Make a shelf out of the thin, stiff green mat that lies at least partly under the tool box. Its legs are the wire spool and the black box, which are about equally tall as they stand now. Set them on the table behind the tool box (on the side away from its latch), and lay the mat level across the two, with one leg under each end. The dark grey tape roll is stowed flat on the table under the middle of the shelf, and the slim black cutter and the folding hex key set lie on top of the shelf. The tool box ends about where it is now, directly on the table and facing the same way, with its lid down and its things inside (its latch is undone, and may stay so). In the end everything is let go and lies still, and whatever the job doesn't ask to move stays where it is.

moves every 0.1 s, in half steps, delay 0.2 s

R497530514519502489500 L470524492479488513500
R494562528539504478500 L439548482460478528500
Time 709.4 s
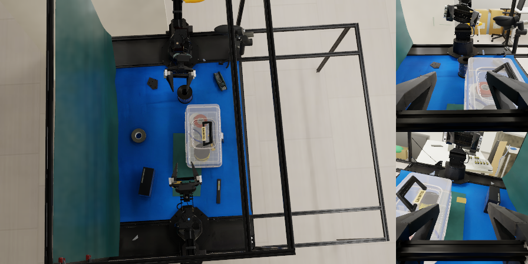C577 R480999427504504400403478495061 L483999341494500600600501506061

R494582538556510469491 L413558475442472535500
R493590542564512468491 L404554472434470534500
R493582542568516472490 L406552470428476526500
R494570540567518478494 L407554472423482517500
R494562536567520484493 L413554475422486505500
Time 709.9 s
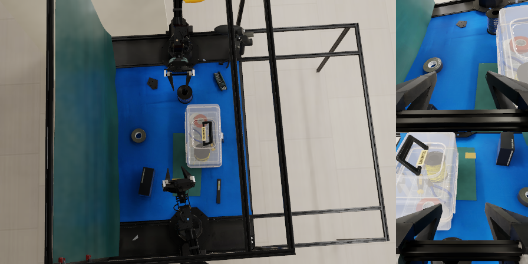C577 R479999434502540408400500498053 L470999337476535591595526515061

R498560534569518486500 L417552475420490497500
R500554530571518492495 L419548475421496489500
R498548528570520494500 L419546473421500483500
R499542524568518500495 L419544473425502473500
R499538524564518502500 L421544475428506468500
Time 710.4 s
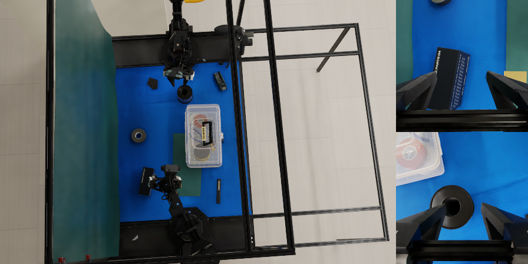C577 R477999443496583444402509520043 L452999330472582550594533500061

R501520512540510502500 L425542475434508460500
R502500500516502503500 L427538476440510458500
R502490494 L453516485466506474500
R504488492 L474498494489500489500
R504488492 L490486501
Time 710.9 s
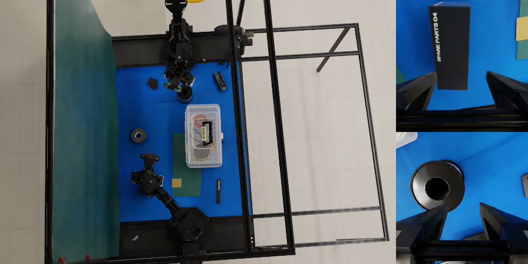C577 R476999448492597478405499532040 L438999325498600503598502483061

R504488492 L492482502
R502492496 L492480504
R502494496 L492482502
R500496498 L494486500
R500496498 L498488500
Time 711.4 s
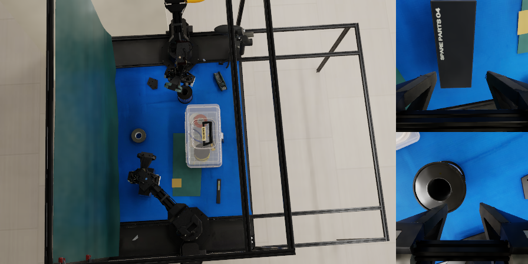C577 R477999447491597477405499531040 L435999324504600496598496483061

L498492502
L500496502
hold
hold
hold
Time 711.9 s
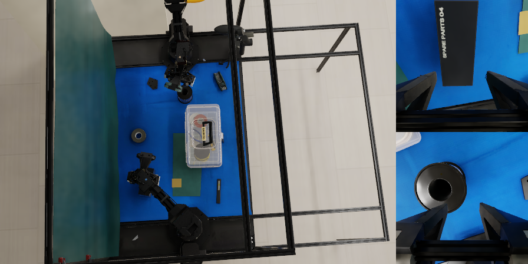C577 R477999447491597476405499531039 L435999324503600498598497483061

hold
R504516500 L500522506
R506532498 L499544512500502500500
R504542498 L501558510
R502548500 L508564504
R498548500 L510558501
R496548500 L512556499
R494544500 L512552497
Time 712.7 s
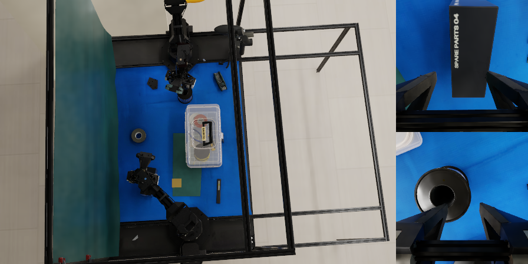C577 R478999445492596475405500530039 L433999326501600500599499483061

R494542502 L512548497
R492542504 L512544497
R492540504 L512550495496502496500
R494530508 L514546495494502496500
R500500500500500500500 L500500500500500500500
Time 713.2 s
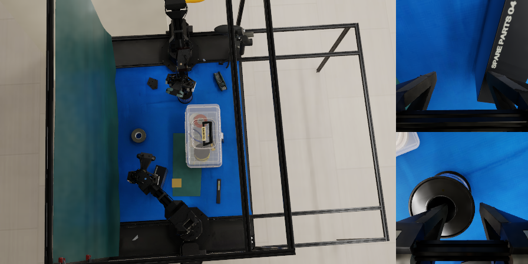C577 R478999443492596474404500529039 L433999326500600501598500482061

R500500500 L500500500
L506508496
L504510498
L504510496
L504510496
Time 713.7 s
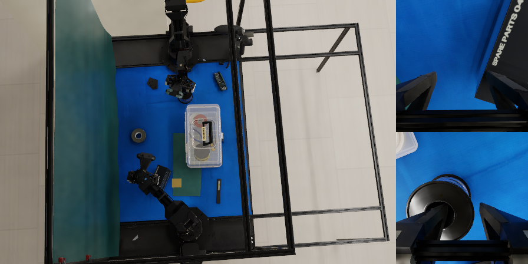C577 R477999442492596474405500530039 L432999327499600501598501483062

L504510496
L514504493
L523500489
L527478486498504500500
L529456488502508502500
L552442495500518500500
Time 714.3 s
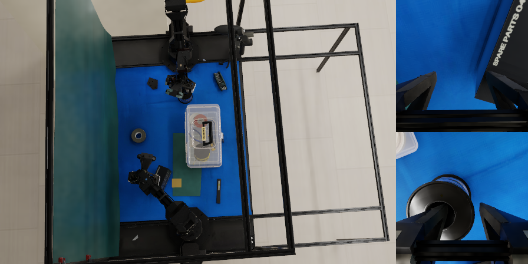C577 R477999442492596474405500530039 L434999326500600501599500483062

L576436501498530498500
L592454508492536494500
L592470510490538491500
L560486506492526494500
L528492502496512498500
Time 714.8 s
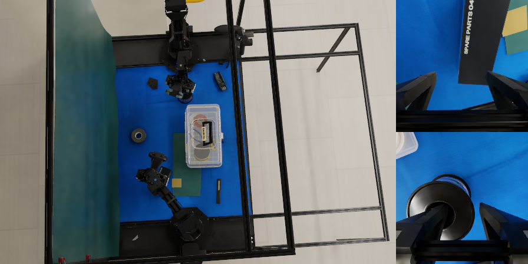C577 R477999442492596474405500530039 L447999326501600499594498466062

L508498498
L504498498
L502498498
L504498498
hold
hold
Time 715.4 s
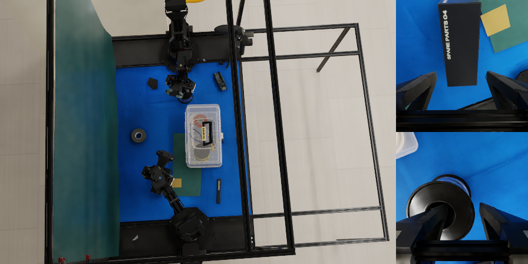C577 R477999442492596474405500530039 L452999326503600496591496459062

hold
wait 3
R500506504502502500500 L502524504502498500500
R502510508504502500500 L504550506504494500500
R500510508 L504560506504496500500
R502508508 L502558504
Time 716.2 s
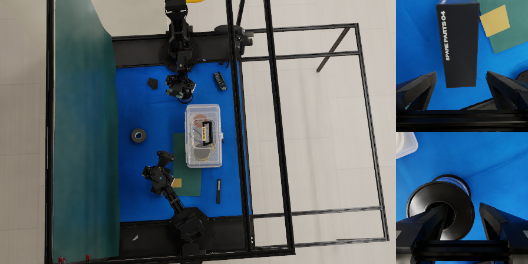C577 R477999442492596474405500530039 L452999326502600497591497459062

R502508508 L502552502
R502508508 L500550500
R502508508 L500544502
R502508508 L500538500
R502508508 L500536500
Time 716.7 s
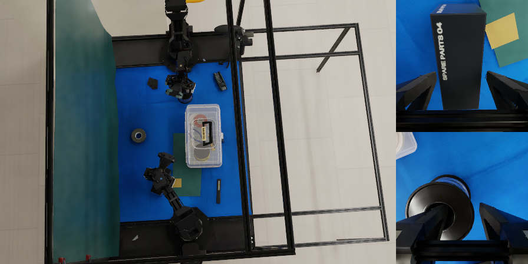C577 R477999442491596474405500530039 L453999327502600499592498460062

R502506508 L500534498
R502504506 L500524500
R502504504 L500512500
R502504504502500500461 L500506500498498500460
R502504504502500500461 L502506498498498500460
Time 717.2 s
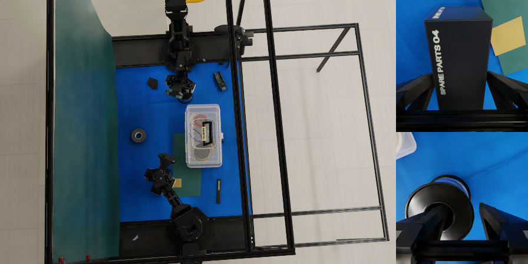C577 R477999442491596474405500531039 L453999327502600499592498460062

R498502504502500500473 L502506498498498500460
R496502504502500500473 L500506500498498500460
R498502504502500500473 L500504500500498498460
R496502504502502500474 L502504498500498498460
R496502504502500500474 L502504498
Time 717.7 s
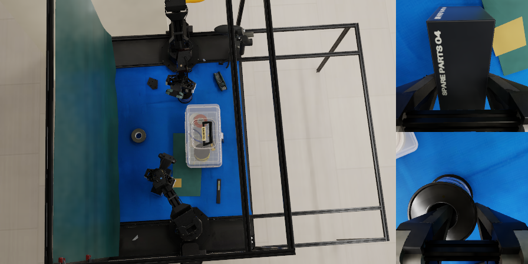C577 R478999442492596474405500530027 L453999327502600498592498460049

R498502504502500500474 L502504500
R496486502 L500486500
R498470502 L500468500
R496458500 L498450504
R497442488 L491438510
R499446476490500499490 L491452511
R499460476488502499490 L491468511504502504490
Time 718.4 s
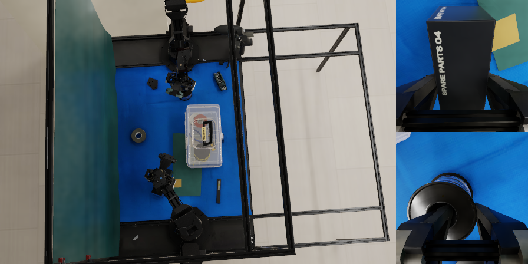C577 R477999446492598481405498530026 L454999326504600496592495461049

R499472476488502499490 L491480510
R499474476488500499490 L491482510506500504490
R499474476488500499490 L491484510506500502490
R499474476488502499490 L491484510
R499478480490502499490 L494488508
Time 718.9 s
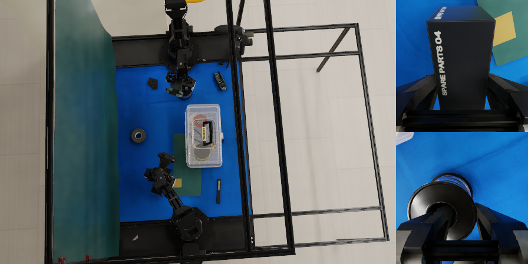C577 R477999446491598481405498530026 L454999326504600496592495461049

R499486488494502500490 L496492504
R498494494 L496496502
R500496496 L498498502
hold
hold
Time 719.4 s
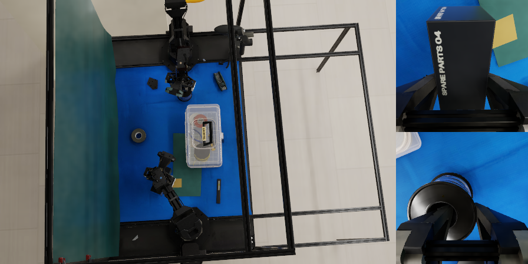C577 R478999443492597476405499530026 L453999327503600498592497461049

hold
hold
R457500485500516500490 L475500523500488500490
R414500471500532500490 L453500545500478500490
R370502458500548500490 L428504570498464500490
R355502453502552500490 L413504585498456500490
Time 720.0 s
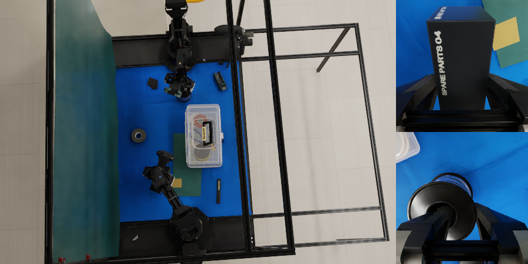C577 R476999442491597476405500533026 L452999328503600498592497462049

R351504449502554500490 L406506591498456500490
R351504449502554498490 L404504590498456500490
R349504449500556498490 L426514570498466500490
R349500449500556500490 L447520549498474500490
R370508458502548500490 L474530525498486500490
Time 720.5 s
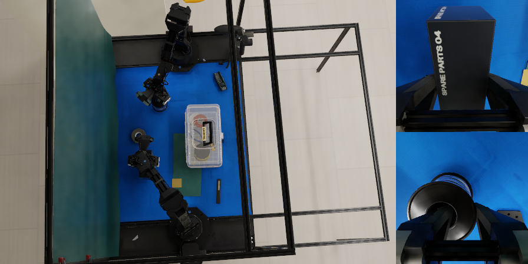C577 R442999430482597482429500571026 L432999348502600498600497495049

R392512465502540500490 L489536509
R437528480500522500490 L496530504
R473538490500508500490 L498522500
R494532498 L502518496
R500524502 L504520494
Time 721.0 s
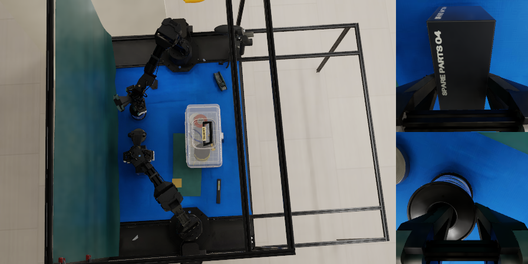C577 R418999422477597489454499589026 L427999354502600498600498503049

R504520504 L504520492
R506522508 L504520492
R507516510 L504516492
R507512510 L507512490
R507512510504500500514 L504510492498500500514
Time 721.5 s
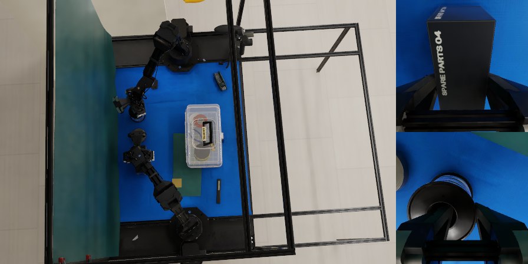C577 R417999420477597488454500589026 L426999354502600499600498503049

R507512510502500500514 L504510492498500500513
R507512510502500498511 L507510490498500498510
R511512513 L507510490
R513512511 L504508492
R511510509 L502502496
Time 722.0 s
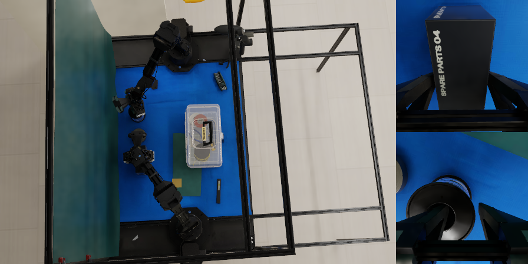C577 R416999420476596488455500590037 L426999354502600499600498504060

R510506505
R516480507 L498470502
R520452507 L496438506
R544436507486492501500 L518424495518492505500
R562426502464486504500 L541420484539482510500
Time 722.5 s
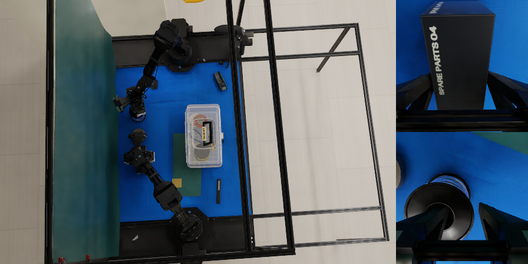C577 R417999422478597489456500590037 L427999353504600497600496504060

R594438504441480508500 L572436466557474513500
R616456509429476512500 L591456453565468514500
R630468510423474515500 L603470448573466514500
R634474512421474517500 L609476448577466517500
R637486514429470518506 L625488455581474513500
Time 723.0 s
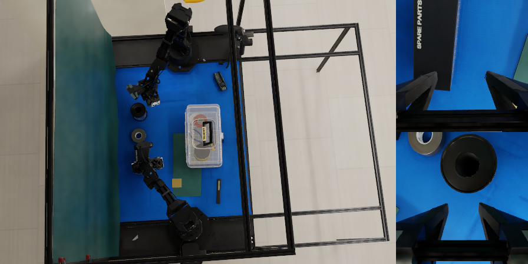C577 R437999424478587455443526578038 L439999345493595530598501521060

R637494514437466516506 L635498460583482511500
R639508514451460519513 L644516469576498503500
R637518514461458522510 L652528475566512498500
R630530512474460527514 L645540485546526495500
R622538507484460531510 L637542490530532496500
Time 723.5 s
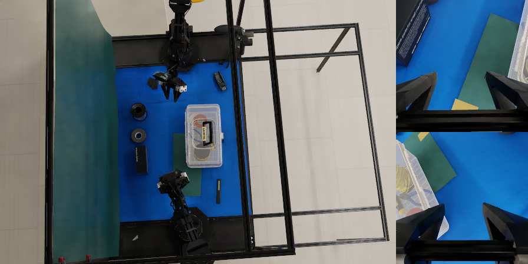C577 R470999427488552415421546540049 L467999336478559578594491534060

R616546499489464547506 L628550500514534507500
R613550493488466559500 L626556504505534518500
R601542486484474561500 L610556509504530528500
R587534479479482555500 L595552512506524534500
R551520483484492533500 L557528513507514524500
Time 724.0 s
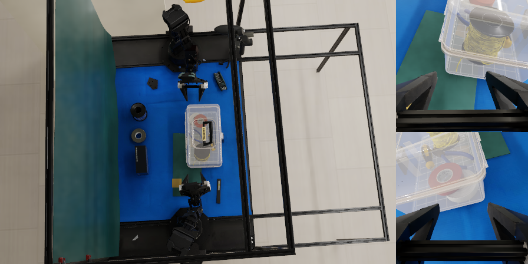C577 R495999429502542409403524509061 L494999335496542591598486511060

R521506489491500515500 L530514508503506512500
R500498492496502504500 L508506504
R498498492 L506504502
R500498494 L506504500
R498498494 L508502500
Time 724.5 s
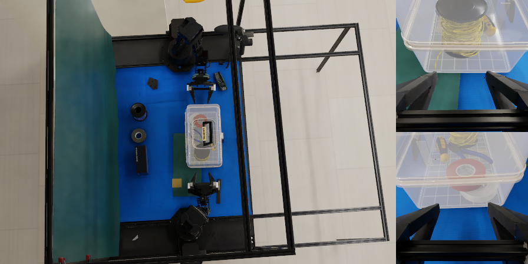C577 R506999427501535406400500499061 L505999337498539592600501502060

R498498494 L506502500
R498498496 L504502500
hold
hold
hold
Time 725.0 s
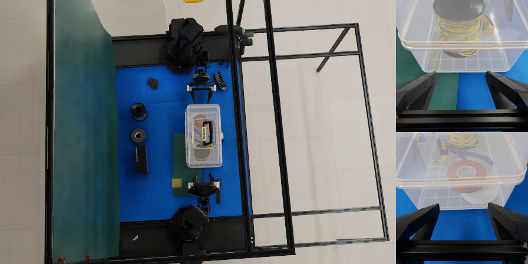C577 R506999427501534406400499499061 L506999337499539592600502501060

hold
R502500492496502500500 L503500510506500500500
R505500482494500500500 L509500523514500501500
R510502475490500499500 L512498535520500499500
R510500471490500501500 L512496541524500499500
R507492478492500502500 L502488530516498501500
R505484484 L497482520508498500500
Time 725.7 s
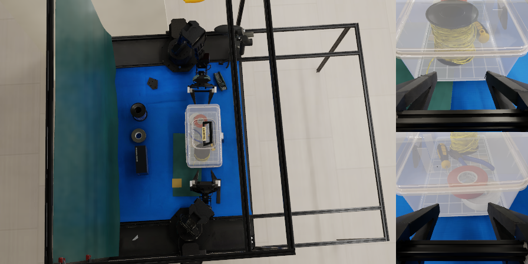C577 R507999423500530405400500500061 L508999341500531595600502499060

R503476488 L493474512
R501466488 L497464512
R499456486 L499452514
R499446484494502496500 L497444514506498498500
R513442483492502496500 L511442515508496496500
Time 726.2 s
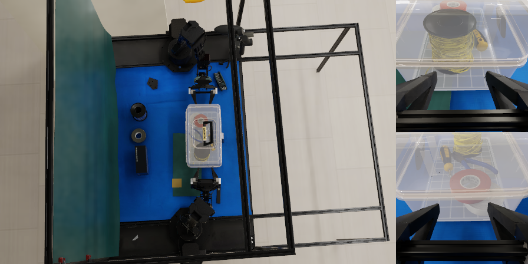C577 R508999422501531405400498498061 L509999344500530596600503499060

R531442484492502496500 L527442516508496496500
R565454484490502495500 L563454518508496494500
R593462484490502493500 L593462518510500493500
R609470485490500493500 L607470518510500493500
R609472483490502495500 L607472520510498497500
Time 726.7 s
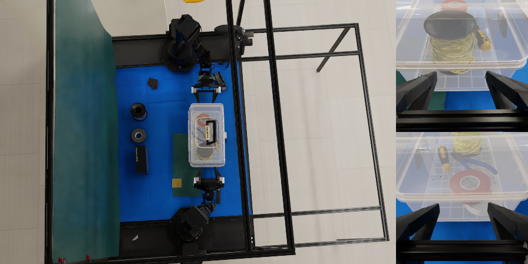C577 R514999422500532405400497499061 L515999344499531595600504500060

R607474482490502497500 L605472522510496497500
R603474478490504495500 L601474522510496497500
R591478479490504495500 L589476523510496497500
R580480477490504495500 L577478525510494497500
R545492477492504498500 L545492523510494499500
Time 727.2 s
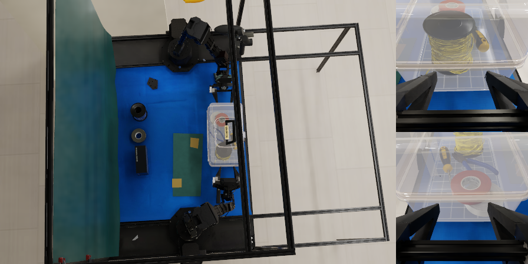C577 R538999423502531405400498497061 L539999344501531595600503498060

R519502477492506498500 L517502521510496499500
R499500478492506498500 L497502522508494498500
R497494480492506496500 L495494520508494496500
R497488480492504496500 L495490520508496494500
R497490482494504496500 L497490518508496496500
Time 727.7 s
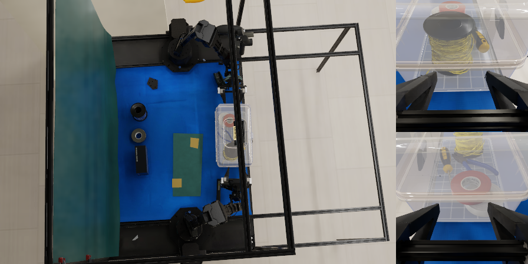C577 R546999423502531405400497497061 L547999344501530595600504498060

R499490484494502498500 L497492516508498496500
R501492484494502498500 L499494514506498498500
R500498492 L497500510
R500504498 L498506504
R493510514506500498500 L493510486486496495500
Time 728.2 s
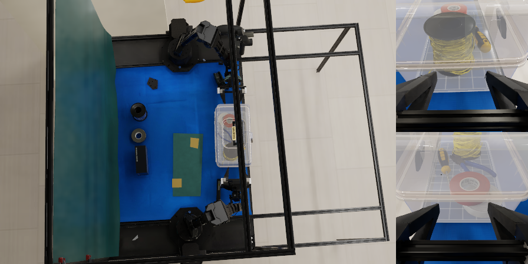C577 R546999422501529404400498499061 L546999344500527596600504499060

R486514529514500499500 L490512467474494494500
R434508528518500497500 L464504460473480486500
R389496521518498495500 L439500456479466483500
R353492509518500493500 L414498459483454479500
R336496502518502495500 L404498456483450479500
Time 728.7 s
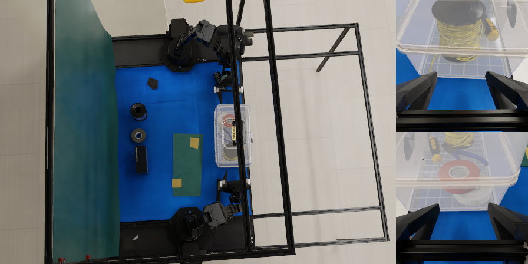C577 R539999426500536407400499500061 L543999339493538592600499508060

R341500486518500495500 L392500455483444477500
R351504471520498495500 L385504453481440475500
R369510442520500497500 L371508454478430471500
R386514423520498497500 L358512455476422468500
R404518404520496497500 L351518453474418466500
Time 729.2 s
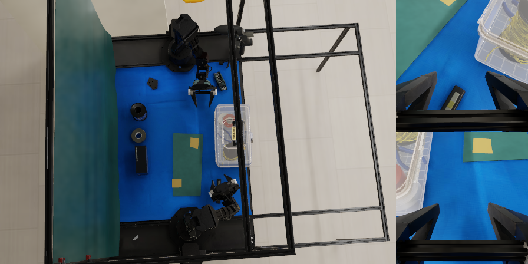C577 R505999421500549413400505503061 L522999330466553577587486548060

R417512385518496499500 L349522449474418466500
R419516375518496499500 L349522449474418466500
R421516373518496499500 L351522447474418466500
R425514383516496501500 L365522450476424468500
R430510392514496503500 L379520453480430471500
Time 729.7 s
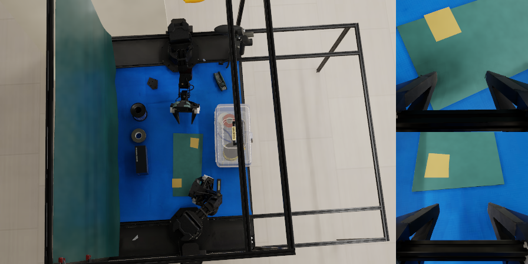C577 R483999399502561421401510505061 L490999320446576536537484591060

R456518433508496504500 L428532470489458483500
R482526467502494506500 L469542484496482492500
R501522488 L496538494
R504514492 L498528496
R504508492 L496524494
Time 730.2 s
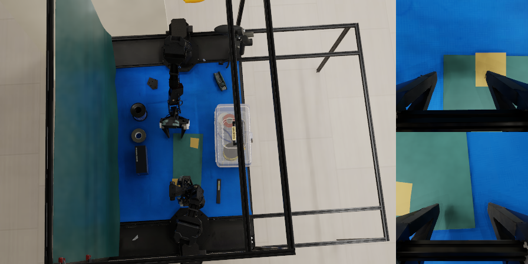C577 R472999384502568427401510506061 L473999313450586508500491600060

R502512494 L496522494
R502512498 L496516494
R502510502 L496508494
R504512506 L496506492
R504512506 L496506492
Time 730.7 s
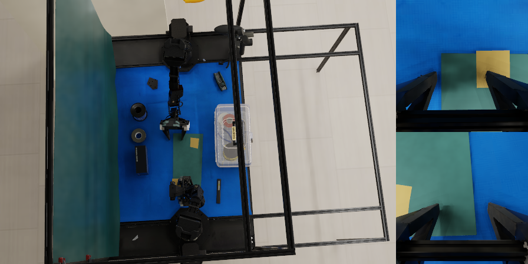C577 R472999382503565424401509504061 L473999314450586508501491600060

R504512506 L496506492
R502512508 L496506492
R502512508 L496506492
R504512506 L496506492
R504512506 L496506492
R504512506 L498506492
R502512508 L498506492
R502512508 L498506492
R504512506 L498506492
R512510505 L496504496
R520508501 L494504502
R522506503 L494502508
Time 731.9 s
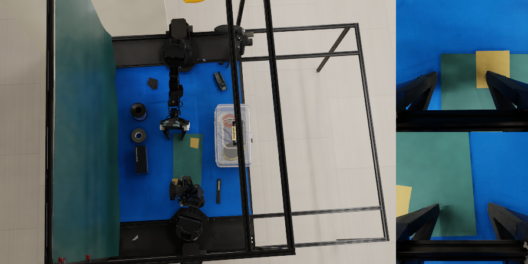C577 R472999381503565424401509504061 L473999314450586508501491600060

R528504504 L495502512
R534506508504496500500 L499502516498496500500
R537506512504492500500 L503502522
R535504516504492500500 L507502524
R529506518504494500500 L508502529
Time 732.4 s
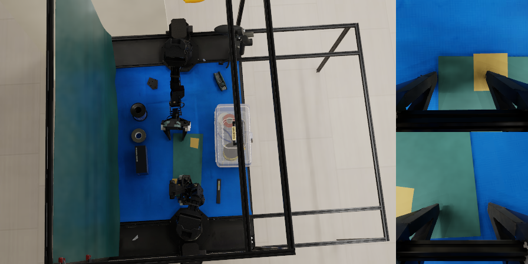C577 R473999381501566425401509506061 L472999315449586507501493600060

R531504524504494500500 L512502531504498496500
R530504528504494500500 L516502533504498496500
R528504532 L518502533504498496500
R500500500500500500500 L500500500500500500500
R500500500 L500500500
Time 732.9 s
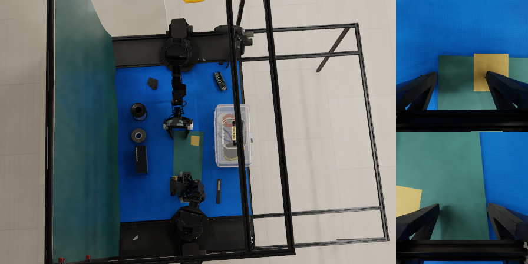C577 R477999383503566425400509504061 L472999318448585504499494600061

hold
R502502504
R504502504
R504502504
R506504508 L504502502
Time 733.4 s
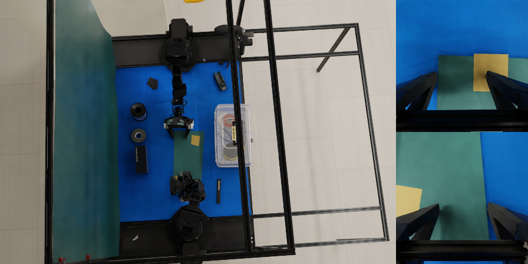C577 R477999384503566425401509504061 L472999319448585504499494600061

R509504515 L508502508
R509504519 L509502513
R513504523 L513500517
R515504523 L515500521
R515502523 L517500525504498496500
